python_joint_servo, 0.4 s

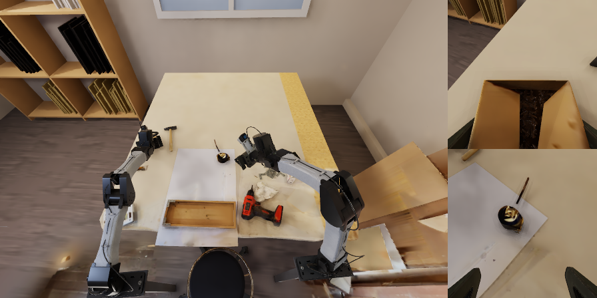R joints 26 112 84 -15 -8 -7, 472 -140 137, 59 45 -67, 61 -80 0, 92. L joints -5 162 139 -14 -19 -13, 710 396 19, 78 27 -56, 31 -95 -2, 91. Camera -53 -19 860, 62 -3 -78, -7 -100 -2
right.servo_j([0.455, 1.949, 1.462, -0.261, -0.144, -0.131])
right.gripper.move(0.092)
left.servo_j([-0.086, 2.831, 2.433, -0.238, -0.336, -0.219])
left.gripper.move(0.091)

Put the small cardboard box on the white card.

left.servo_j([-0.088, 2.826, 2.436, -0.230, -0.344, -0.218])
left.gripper.move(0.092)
